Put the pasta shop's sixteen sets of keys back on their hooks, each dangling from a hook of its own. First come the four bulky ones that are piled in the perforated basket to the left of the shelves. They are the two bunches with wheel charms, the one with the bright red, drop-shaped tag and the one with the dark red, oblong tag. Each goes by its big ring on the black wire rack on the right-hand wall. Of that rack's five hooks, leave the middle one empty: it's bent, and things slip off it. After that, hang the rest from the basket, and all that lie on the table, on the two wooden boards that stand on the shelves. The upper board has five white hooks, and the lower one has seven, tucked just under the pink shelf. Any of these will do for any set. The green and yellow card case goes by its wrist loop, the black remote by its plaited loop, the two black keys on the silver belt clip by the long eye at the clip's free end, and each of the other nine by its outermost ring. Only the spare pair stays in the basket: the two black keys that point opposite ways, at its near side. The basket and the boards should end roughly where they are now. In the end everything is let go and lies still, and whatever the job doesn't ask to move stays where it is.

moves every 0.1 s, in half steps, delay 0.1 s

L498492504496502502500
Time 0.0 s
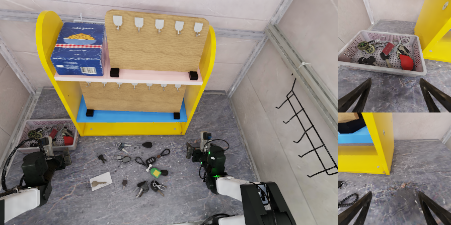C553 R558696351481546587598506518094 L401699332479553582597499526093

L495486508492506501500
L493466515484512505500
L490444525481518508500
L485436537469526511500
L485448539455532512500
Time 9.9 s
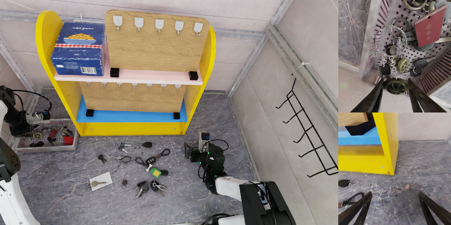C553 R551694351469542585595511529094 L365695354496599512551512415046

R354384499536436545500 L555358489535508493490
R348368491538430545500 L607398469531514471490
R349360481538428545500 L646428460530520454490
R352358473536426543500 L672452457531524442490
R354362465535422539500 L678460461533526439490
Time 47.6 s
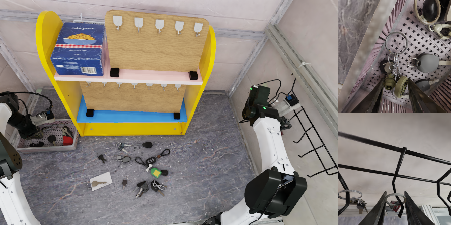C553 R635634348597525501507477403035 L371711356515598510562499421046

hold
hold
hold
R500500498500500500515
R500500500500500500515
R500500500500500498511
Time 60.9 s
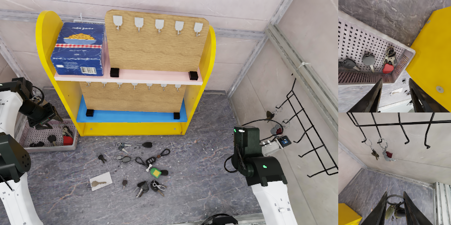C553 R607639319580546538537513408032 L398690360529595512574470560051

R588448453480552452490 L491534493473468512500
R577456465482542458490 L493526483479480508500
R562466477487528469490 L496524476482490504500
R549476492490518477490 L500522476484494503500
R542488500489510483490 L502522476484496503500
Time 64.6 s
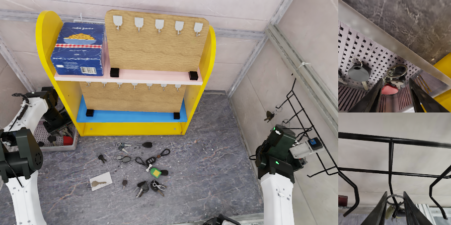C553 R638637314596528510512496401032 L401708359510600501575492565051

R501494508 L495496510504504504500
R501496506 L493496509506504505500
R501496506 L493496509506504505500
R501496506 L495496508504502504500
R502496504 L495494506
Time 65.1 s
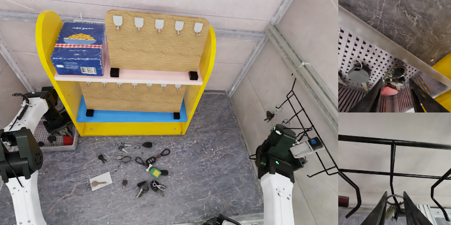C553 R638637314596527511512496401032 L401708360509600502576492565051

L498494504
L498494504
L500494504
L500494504
L500494504
L500494504
L500496502
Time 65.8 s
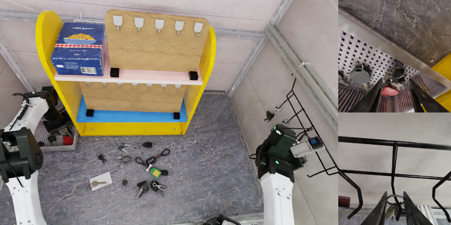C553 R639637315596527511512497401032 L400707360508600503576493564051

hold
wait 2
L500500498500500498493
L500500498500500498493
L500500498500500498486
L500500498500500500486
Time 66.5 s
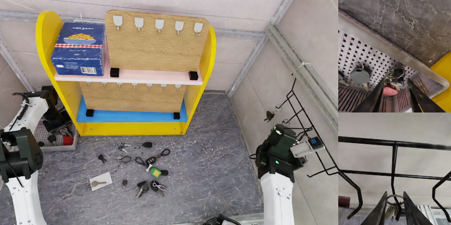C553 R639637315596527511512497401032 L400707360508600503576492564039

L500500498500500500486
L500500498500500500486
L500500498500500500486
L500500498500500500486
L500500498500500500486
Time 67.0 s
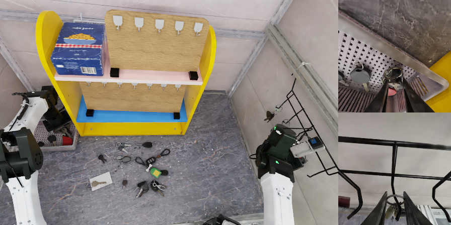C553 R639637315596527511512497401032 L400707361508600503576492564026

L500500498500500500493
L500502496500500500493
L500502498500500500493
hold
hold
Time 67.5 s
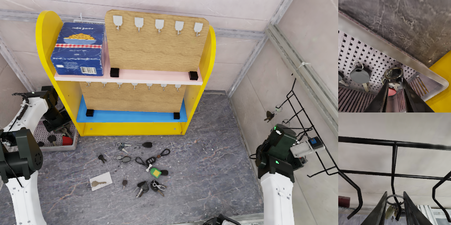C553 R639637315596527511512497401032 L400707361508600503576492564026

hold
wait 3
R500500500500500500515
R500500500500500500515
R498502500500500500511
R498504500
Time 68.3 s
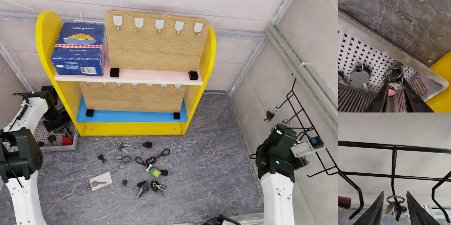C553 R639636315596526511512498401046 L400707361508600503576492564026

R498504498
R498504498
R478500496 L498480502504500500490
R456494494 L497462506508500501490
R430490498498496504500 L497434510516500503490
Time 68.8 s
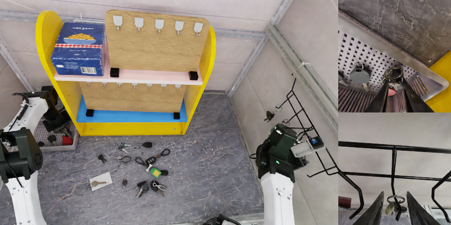C553 R637637315596527512514497401046 L400707361508600503576492564026

R414484501496492504500 L495408514522500504490
R413502531487472513500 L495372506532512501490
R416528565476452520500 L496350498539524495490
R412546587468434523500 L506370472540546481490
R400560608462420525500 L512398455541564471490
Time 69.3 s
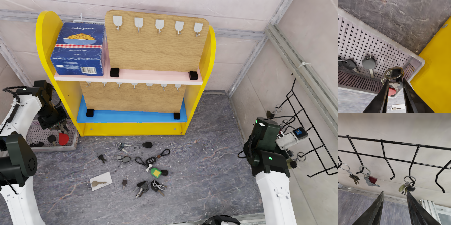C553 R620635325589534532535496406046 L401690358510598515582483555026

R380558610462410521500 L523426440543578466490
R368550609464406519500 L533436443549584464490
R353540600469402515505 L546428456563586467490
R345532593473400514505 L553418464577584469490
R334526580477398510500 L562412479587580473490
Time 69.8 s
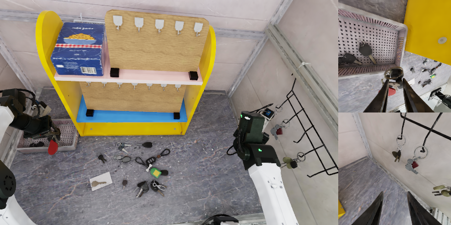C553 R600642343560551562576487437049 L403683343537590521590459516026

R327522569481398508500 L569410492594574476490
R320514557487396507500 L580410509600570481490
R315506546491396507500 L587412518604566483490
R313498530497396506500 L596410528606564485490
R310490518499394506500 L607406535608564487490
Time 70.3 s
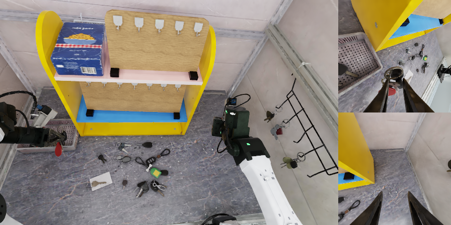C553 R566647354508562578599487500050 L417674336563568539577454456026

R309486499503394506500 L625402535608564487490
R312480488507394507500 L636398532606564485490
R314476468511394509505 L647394523604566481490
R317472456513394511505 L653390515602566479490
R324466441517394512500 L657392494597568474490
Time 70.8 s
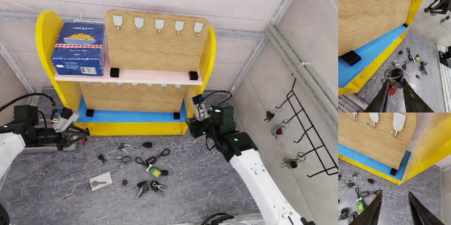C553 R534646352459561568581490557055 L444665339582543537548482414026

R330462429521394514500 L657390475595568472490
R339460414523394518500 L646388455589568470490
R346456402524394520500 L636390440587566467490
R363454394524398522500 L610398433577560469490
R375452387526402524500 L590408432569554472490
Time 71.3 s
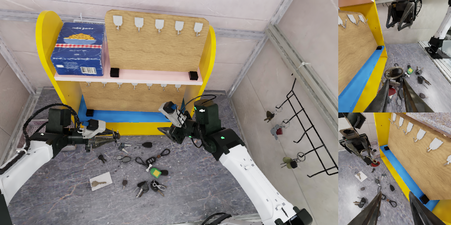C553 R508641340425552541540487591055 L471657331596521517514514402026

R399456393522412524505 L561418445554542475490
R418460401520422524505 L542430453544534480490
R442468423514440521500 L521442468534524483490
R457474436511452517500 L510450479525516486490
R472482453505466512500 L505456484521512490490
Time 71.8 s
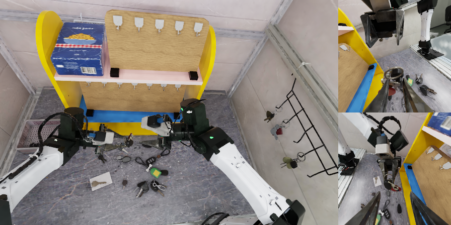C553 R491634324408538507498477597060 L482650324599510501498534406026

R481488468501476508500 L503460486517512491490
R488494477499484506500 L503460486517510491490
R490498481498488504500 L503460486515510491490
R490498481498488504500 L503464490515508493490
R490500481496488504500 L503474492510506495490
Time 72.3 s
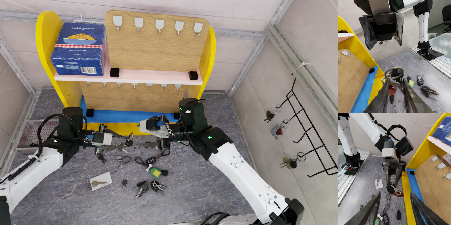C553 R490633322407536502492474596060 L482647322600507499496539408026

R491500485496490502500 L502486498504504498490
R495500492498494502500 L502490502
R498500496 L500494504
R500500496 L500504504
L500508502
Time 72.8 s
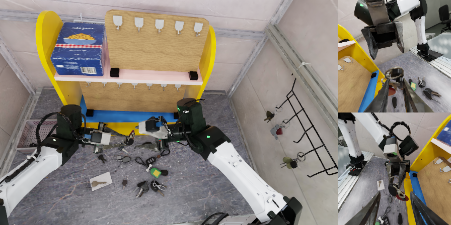C553 R489633320406534498488475596060 L482644322600506497494542409026

L500508502
L500506502
L500504504
L500504504
L500502504
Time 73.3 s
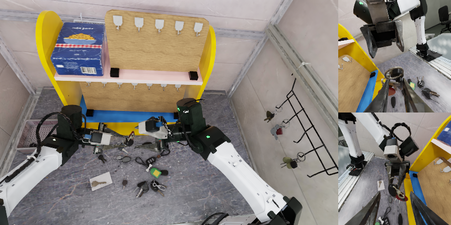C553 R489633320406534497488476596060 L482644322600506496494541409026

L500504504
L500504504
L500502504
R486506499501500494500 L500504504
R472512498501500490500 L500504504
R460516499499500486500 L500504502
R457524506499504484500
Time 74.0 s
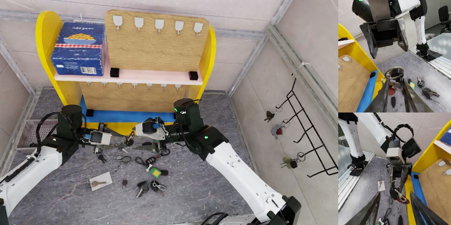C553 R485633318407536495485475596060 L482645322600506496494540409026

R467528511497506486500
R475528512497508488500
R479522514499508492500
R477516514499508494500
R477512514498508496500
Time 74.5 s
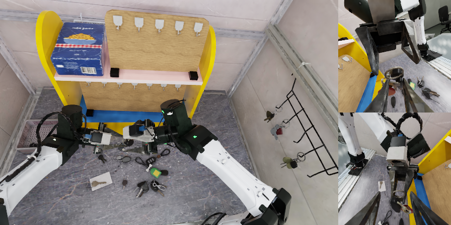C553 R479637317409540494483476595060 L482645322600506496494540409026

R477510516498508498500
R483504517500508500500
R488500519500506500500
R492500517500506500500
R495502516500506498500
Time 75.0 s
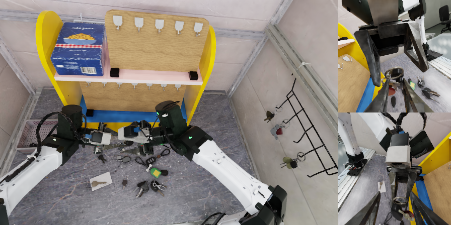C553 R477638317409541495483476596060 L482645322600506497494541409026

R495500516500506498500
R495500516
R497500512
R499500508
R500500504
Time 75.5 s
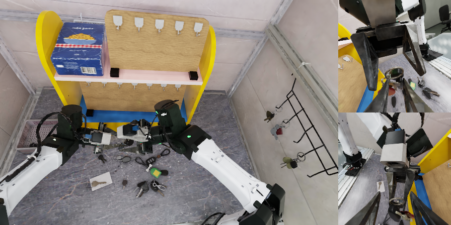C553 R476638319409542496485476596060 L482645322600506497494541409026

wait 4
R502504502
R501508506
R501508506
R502508504
R500504500500498502493
